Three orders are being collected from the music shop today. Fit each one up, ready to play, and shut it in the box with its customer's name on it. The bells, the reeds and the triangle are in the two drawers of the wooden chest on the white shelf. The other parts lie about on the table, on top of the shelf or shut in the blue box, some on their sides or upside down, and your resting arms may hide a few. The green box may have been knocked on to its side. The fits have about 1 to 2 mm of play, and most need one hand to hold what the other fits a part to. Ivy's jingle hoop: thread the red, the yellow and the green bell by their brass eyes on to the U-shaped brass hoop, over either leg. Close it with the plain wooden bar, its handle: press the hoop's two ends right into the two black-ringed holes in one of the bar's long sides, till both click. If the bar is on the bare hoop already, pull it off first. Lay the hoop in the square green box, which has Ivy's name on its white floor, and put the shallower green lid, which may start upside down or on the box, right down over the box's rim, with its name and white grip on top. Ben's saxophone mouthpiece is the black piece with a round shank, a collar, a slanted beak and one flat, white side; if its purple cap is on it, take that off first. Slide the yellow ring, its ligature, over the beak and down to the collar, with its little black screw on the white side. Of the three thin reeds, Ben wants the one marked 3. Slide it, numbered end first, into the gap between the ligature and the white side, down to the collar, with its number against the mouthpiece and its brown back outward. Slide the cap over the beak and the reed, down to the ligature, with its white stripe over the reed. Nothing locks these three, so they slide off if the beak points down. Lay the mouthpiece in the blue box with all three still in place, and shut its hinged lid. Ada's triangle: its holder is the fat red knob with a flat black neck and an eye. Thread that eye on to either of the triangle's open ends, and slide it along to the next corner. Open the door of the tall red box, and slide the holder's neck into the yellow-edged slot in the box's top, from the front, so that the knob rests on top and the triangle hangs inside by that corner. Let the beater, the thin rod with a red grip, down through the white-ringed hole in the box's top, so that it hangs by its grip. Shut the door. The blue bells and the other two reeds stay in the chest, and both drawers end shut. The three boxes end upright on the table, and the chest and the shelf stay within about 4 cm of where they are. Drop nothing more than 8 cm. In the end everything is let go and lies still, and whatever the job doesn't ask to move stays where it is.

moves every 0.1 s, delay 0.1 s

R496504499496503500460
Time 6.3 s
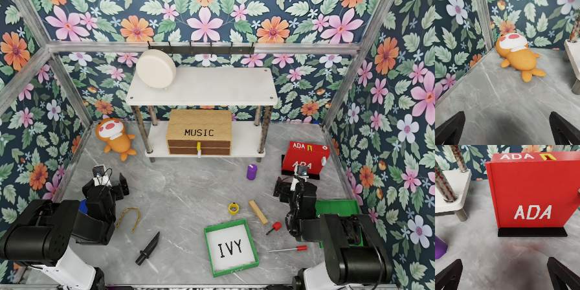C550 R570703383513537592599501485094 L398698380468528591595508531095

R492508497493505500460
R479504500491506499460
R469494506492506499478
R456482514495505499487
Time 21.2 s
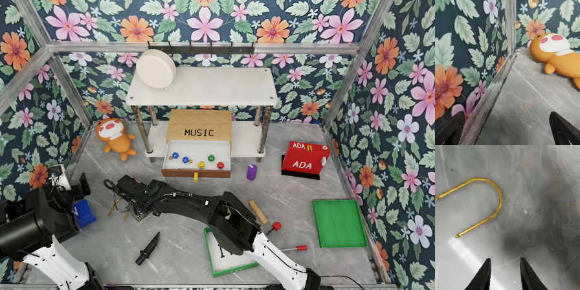C550 R430713360464585537566495575033 L363698380469528591595507530095

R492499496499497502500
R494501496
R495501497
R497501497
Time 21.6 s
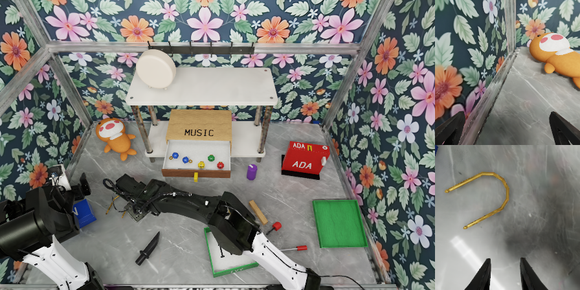C550 R429713360462585536564497576033 L363698380469528591595508530095

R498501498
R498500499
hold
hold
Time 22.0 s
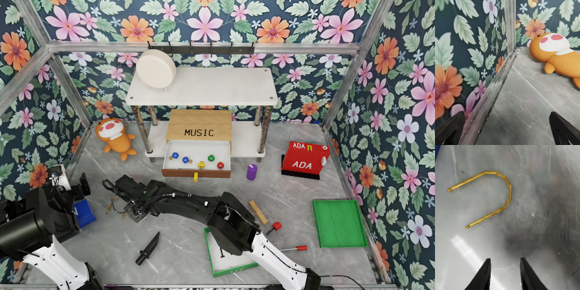C550 R428713359462585535564497577033 L363698380469528591595508530095

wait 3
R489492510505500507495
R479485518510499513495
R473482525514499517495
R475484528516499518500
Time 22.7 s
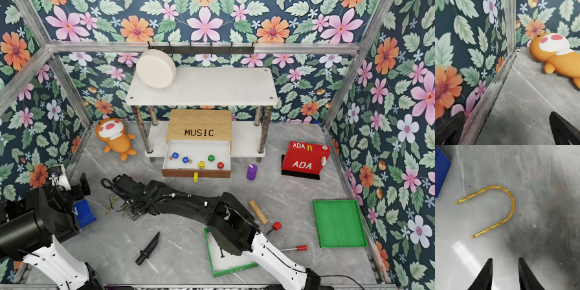C550 R424711361455580539563498578028 L363698380469528591595508530095

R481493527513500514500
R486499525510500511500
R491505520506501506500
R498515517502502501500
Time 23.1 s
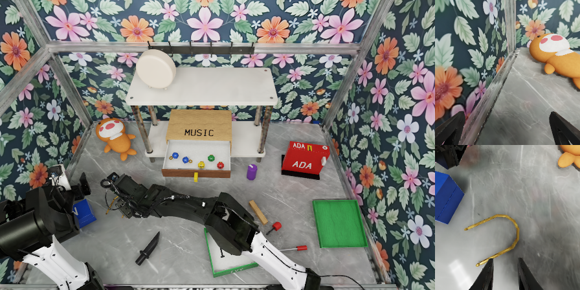C550 R416709365443569545561498579027 L363698380469528591595508530095

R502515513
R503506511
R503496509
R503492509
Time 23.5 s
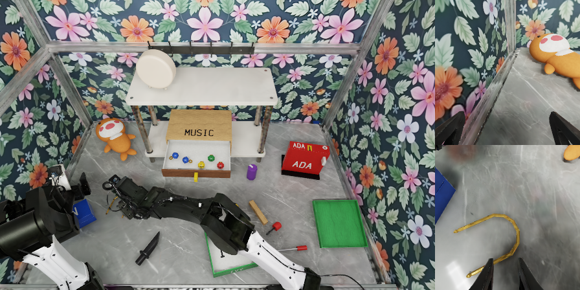C550 R415715367444570545561497579027 L363698380469528591595508530095

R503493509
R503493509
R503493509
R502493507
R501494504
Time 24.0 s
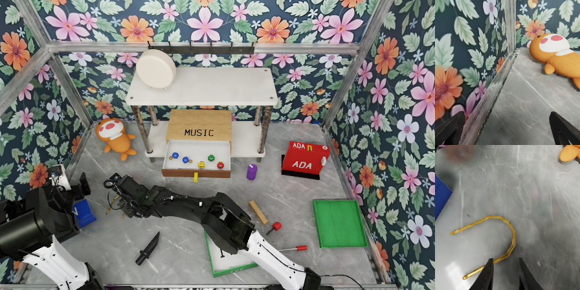C550 R416714368444569546562497579027 L363698380469528591595508530095

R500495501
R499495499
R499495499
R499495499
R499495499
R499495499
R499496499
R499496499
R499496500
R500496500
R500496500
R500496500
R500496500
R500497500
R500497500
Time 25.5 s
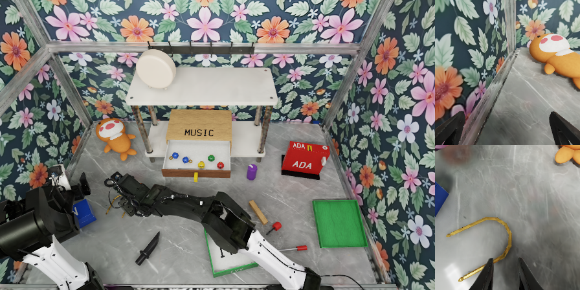C550 R416714369445569547562497578027 L363698380469528591595508530095

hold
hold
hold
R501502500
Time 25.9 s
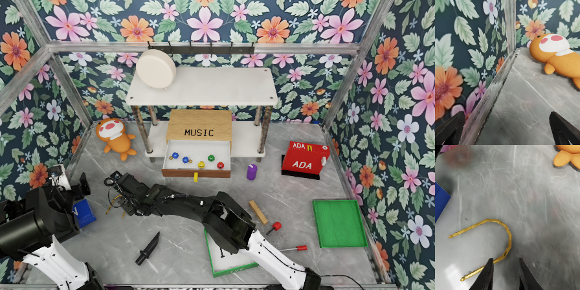C550 R416713370444568547563497578027 L363698380469528591595508530095

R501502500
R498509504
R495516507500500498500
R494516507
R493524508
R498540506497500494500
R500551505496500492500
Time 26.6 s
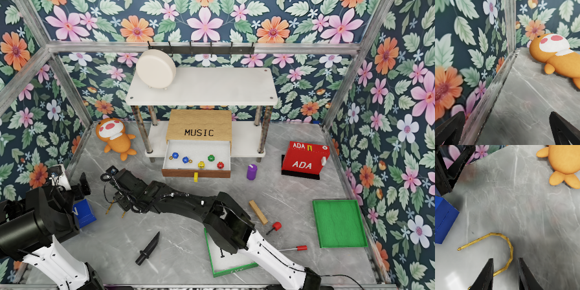C550 R412707372440563549562498578027 L363698380469528591595508530095

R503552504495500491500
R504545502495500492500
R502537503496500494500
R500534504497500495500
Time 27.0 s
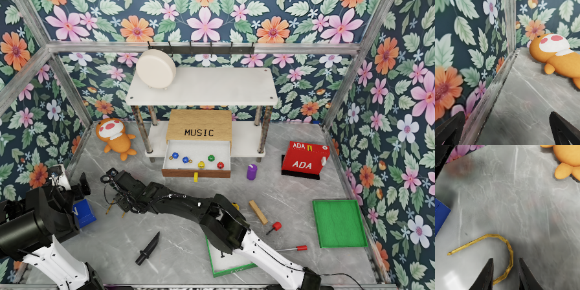C550 R411712373442566549563498578027 L363698380469528591595508530095

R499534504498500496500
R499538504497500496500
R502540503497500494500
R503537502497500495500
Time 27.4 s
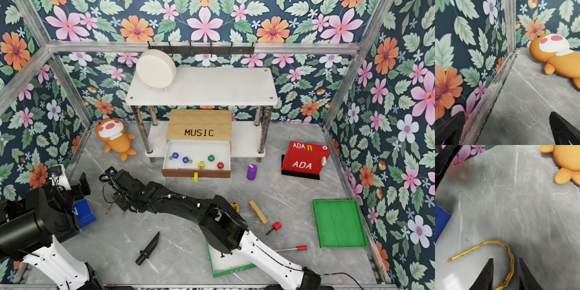C550 R409712374441564549563498578027 L363698380469528591595508530095

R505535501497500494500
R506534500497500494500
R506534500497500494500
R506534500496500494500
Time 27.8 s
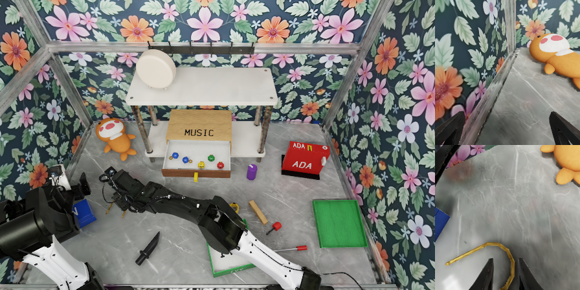C550 R409713375441564549563498578027 L363698380469528591595508530095

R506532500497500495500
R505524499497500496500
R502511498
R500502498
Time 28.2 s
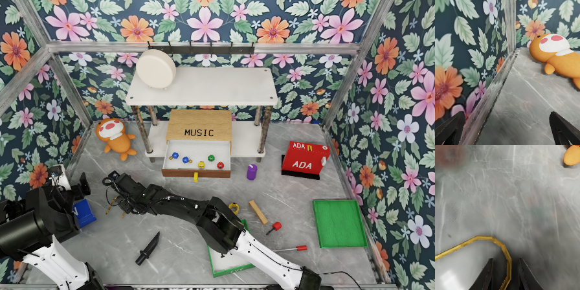C550 R410721375444568548563497577027 L363698380469528591595508530095

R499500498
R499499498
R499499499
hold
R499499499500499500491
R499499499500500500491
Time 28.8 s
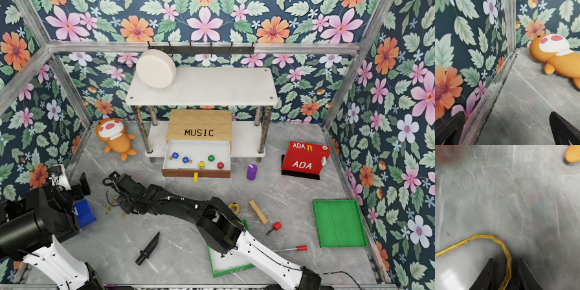C550 R411721375445568548563497578025 L363698380469528591595508530095

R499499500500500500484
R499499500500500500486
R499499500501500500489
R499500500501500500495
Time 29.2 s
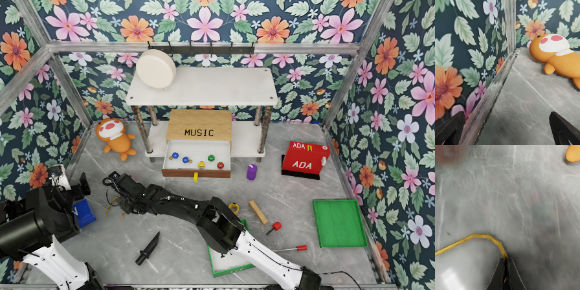C550 R411721375445569547563497578004 L363698380469528591595508530095

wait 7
R503493498499500500496
R506487496499500499496
R509470493496501500496
R512453490494502502496 L501500500
R512433497485507513496 L512499501500504499500
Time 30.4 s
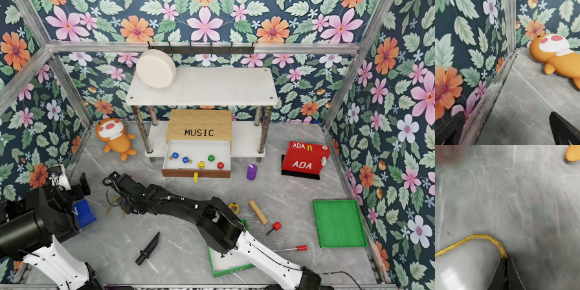C550 R411721374445569547563497578004 L363698380469528591595508530095

R508415506478513525496 L522497501500508499500
R506405519474518535496 L539493500500514498500
R508407528472520539496 L554489499501519498500
R516416523471519539496 L568486497501523498500
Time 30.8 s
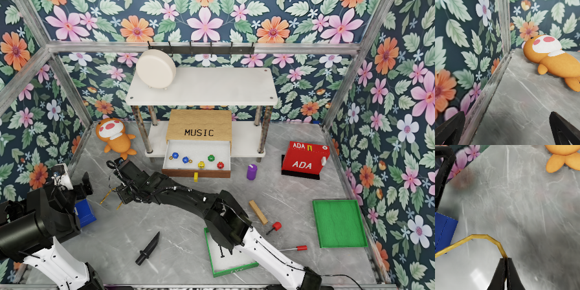C550 R413705377438567541570523568004 L368696381475527593597507524095

R519422513470516539496 L574486496500526497500
R529426497469513539496 L577487494500527497500
R535421489470512540496 L577487493499527497500
R545420481470511540496 L577490490499528497500
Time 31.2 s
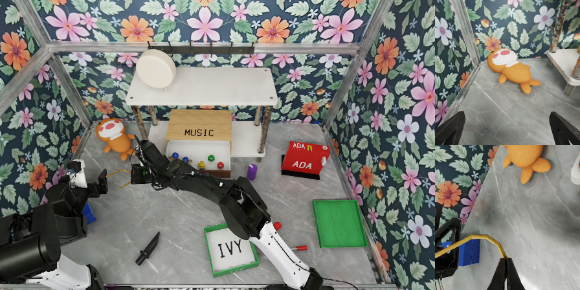C550 R423695381428559536569561539004 L389688381499521598600507500095

R553422480470511538497 L577491487498528497500
R564433479471512534497 L575492480498529497500
R568443477472511530497 L575492475498530497500
R567455471475509526497 L572493469498530497500
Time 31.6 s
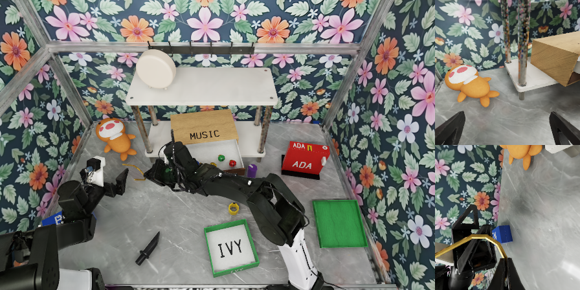C550 R439681373416545529549586508004 L411680379527516595596507472095

R563471462476505522497 L571494464498530497500
R556478455478502521497 L568496458498530497500
R554477452481501520497 L564496454498530497500
R547475459486501518497 L560497451498529498500
